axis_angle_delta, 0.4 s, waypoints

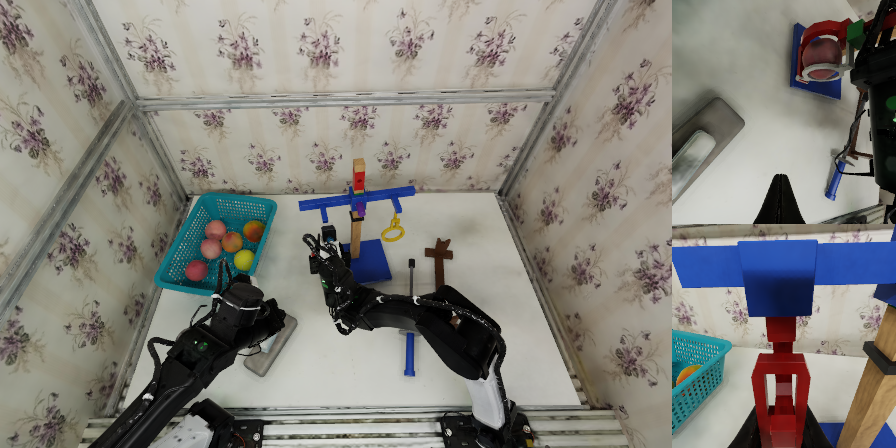R 426 57 192, 98 16 -7, 16 -99 -2, 24. L 224 160 171, 58 -40 -71, 20 -78 60, 0. Camera -113 27 923, 63 0 -78, -2 -100 -1

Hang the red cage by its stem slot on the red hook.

right position: -0.5 -0.3 -2.0; rotation: -0.97 -0.24 0.03 0.6; gripper: 1.3
left position: 0.0 0.0 0.0; rotation: 0.82 -0.56 0.12 0.3
